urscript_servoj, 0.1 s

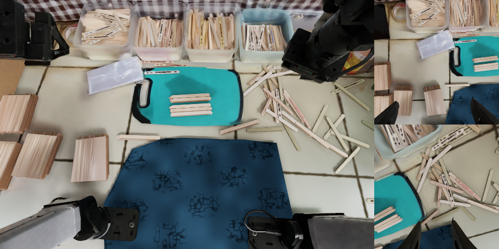R joints 5 91 80 -64 4 28, 342 -211 172, 28 -4 -96, -40 -92 -8, 37. L joints 12 77 94 -82 6 11, 276 271 299, 45 0 -89, -1 -100 0, 92. Camera 53 2 555, 36 4 -93, 6 -100 -2
servoj([0.0841, 1.5901, 1.3986, -1.1117, 0.0683, 0.4964]) # right
rq_move(151) # right
servoj([0.2029, 1.3356, 1.6399, -1.4275, 0.1011, 0.1947]) # left
rq_move(0) # left

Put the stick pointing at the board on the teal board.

servoj([0.1232, 1.6895, 1.4059, -1.0561, 0.0886, 0.6580]) # right
rq_move(158) # right
